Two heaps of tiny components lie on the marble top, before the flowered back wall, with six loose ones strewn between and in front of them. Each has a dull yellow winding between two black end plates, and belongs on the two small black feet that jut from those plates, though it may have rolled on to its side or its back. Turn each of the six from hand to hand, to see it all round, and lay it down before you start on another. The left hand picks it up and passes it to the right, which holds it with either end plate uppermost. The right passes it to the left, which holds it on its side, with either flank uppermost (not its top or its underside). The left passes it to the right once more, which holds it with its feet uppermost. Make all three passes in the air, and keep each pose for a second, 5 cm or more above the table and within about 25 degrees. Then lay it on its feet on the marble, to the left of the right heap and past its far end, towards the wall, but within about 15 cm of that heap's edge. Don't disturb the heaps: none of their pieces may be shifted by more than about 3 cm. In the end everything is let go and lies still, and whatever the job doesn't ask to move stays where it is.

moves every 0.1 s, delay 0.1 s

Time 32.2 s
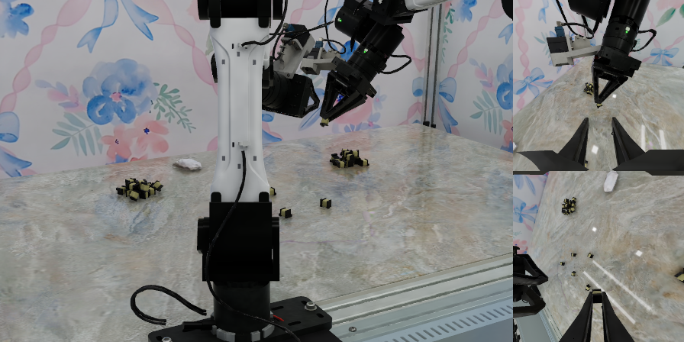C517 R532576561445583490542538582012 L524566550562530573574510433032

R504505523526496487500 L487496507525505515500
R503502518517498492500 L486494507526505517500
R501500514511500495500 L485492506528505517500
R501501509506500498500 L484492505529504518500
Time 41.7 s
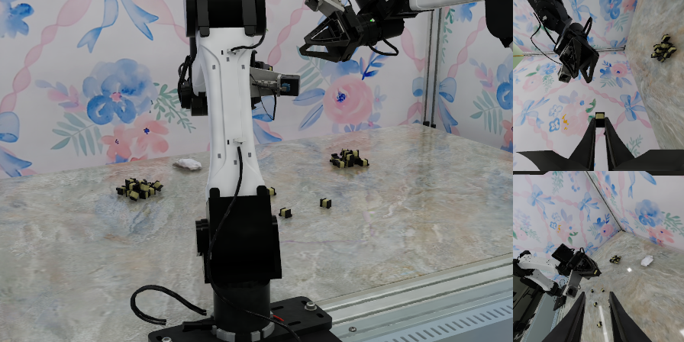C517 R523546578408518465479553582032 L506557565554506584495600497013

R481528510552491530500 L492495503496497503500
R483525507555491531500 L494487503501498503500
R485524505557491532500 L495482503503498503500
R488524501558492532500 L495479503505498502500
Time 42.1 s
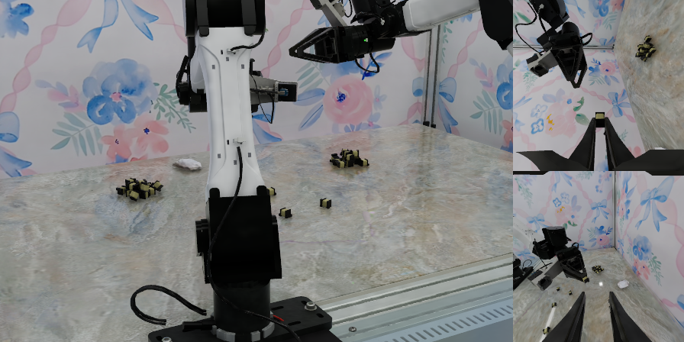C517 R519549581406510467466495594032 L505561565553513584494599489013

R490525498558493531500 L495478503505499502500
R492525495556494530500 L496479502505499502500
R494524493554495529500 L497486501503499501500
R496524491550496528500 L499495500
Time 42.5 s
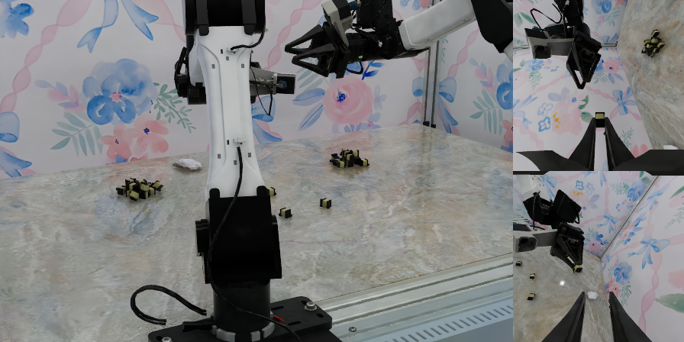C517 R517550580406501465473435571032 L503555566551509585492600494013

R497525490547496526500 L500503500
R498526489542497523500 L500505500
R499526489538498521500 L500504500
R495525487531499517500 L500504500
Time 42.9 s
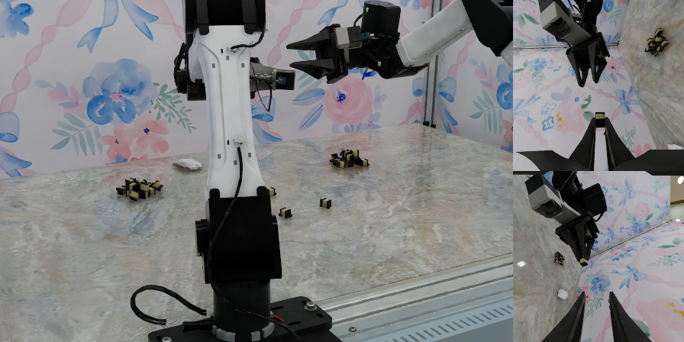C517 R518550578408495461490408537032 L503555566551509585492600494013

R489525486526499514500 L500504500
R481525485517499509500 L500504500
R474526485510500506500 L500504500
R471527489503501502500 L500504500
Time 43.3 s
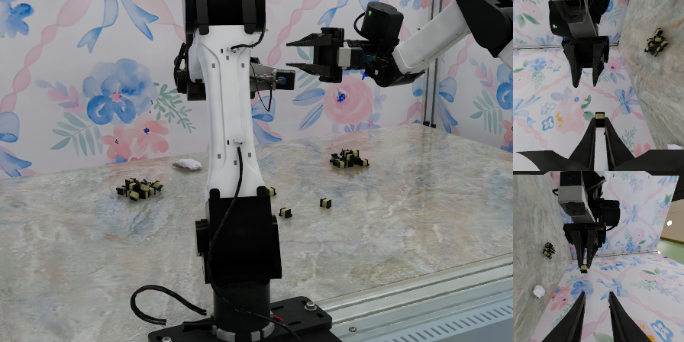C517 R515550571411492456506400505032 L503555566551509585492599494013

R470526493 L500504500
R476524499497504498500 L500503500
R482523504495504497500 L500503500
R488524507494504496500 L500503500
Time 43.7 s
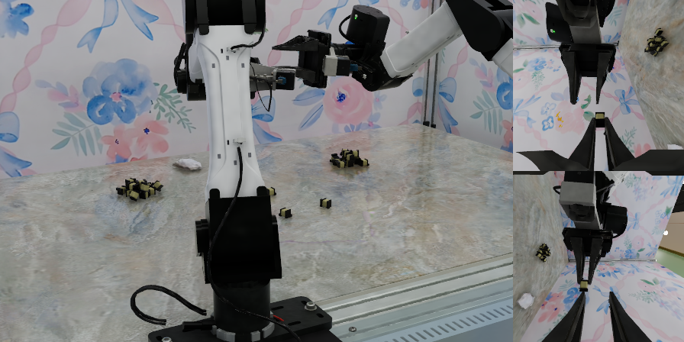C517 R509550567412491454509400501032 L503555566551509585492599494013

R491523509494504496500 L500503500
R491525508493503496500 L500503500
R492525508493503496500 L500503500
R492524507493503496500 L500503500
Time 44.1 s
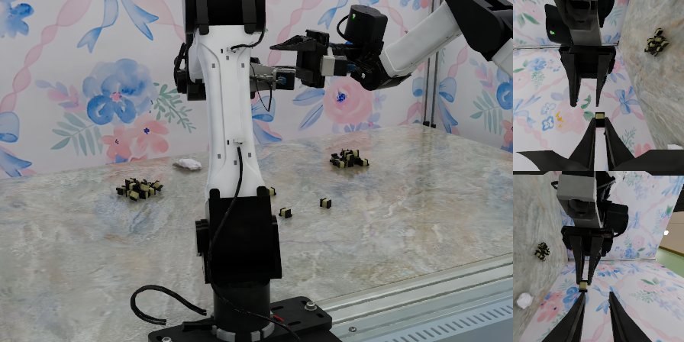C517 R508551568411491455509400501032 L503555566551509585492599494013

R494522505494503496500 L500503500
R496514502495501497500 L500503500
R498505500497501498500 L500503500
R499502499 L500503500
